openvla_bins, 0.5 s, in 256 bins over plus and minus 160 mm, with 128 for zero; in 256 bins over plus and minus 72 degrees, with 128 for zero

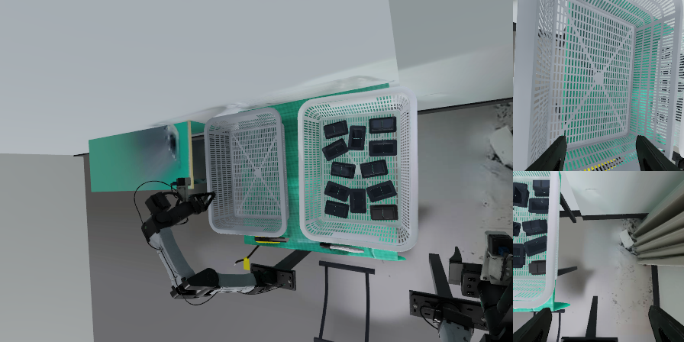R 481 176 572, 40 -50 77, 88 -4 -48, 92. L -183 93 1054, 74 -45 49, 51 -9 -86, 66. Camera 1038, -49 2 -87

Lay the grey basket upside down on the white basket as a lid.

128 128 128 128 128 128 255 88 120 191 136 151 111 183
